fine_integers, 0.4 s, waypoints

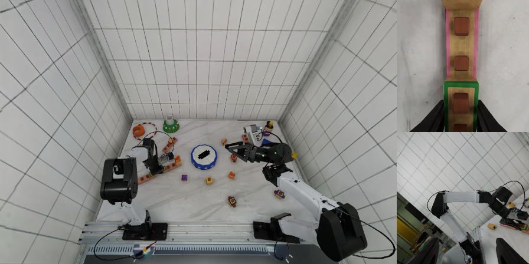R 243 -68 355, 11 98 16, 71 4 -71, 62. L 311 281 31, 12 -22 -97, -88 -47 -1, 31. Camera -129 61 893, 65 0 -76, 0 -100 0
24308,-6818,35537,-13711,-4669,-7316,6218,31125,28092,3091,25653,-15448,3378,3104

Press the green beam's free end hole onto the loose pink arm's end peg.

25124,-7843,36739,-13897,-4085,-7822,6252,31145,28044,3231,25583,-15523,3395,5486
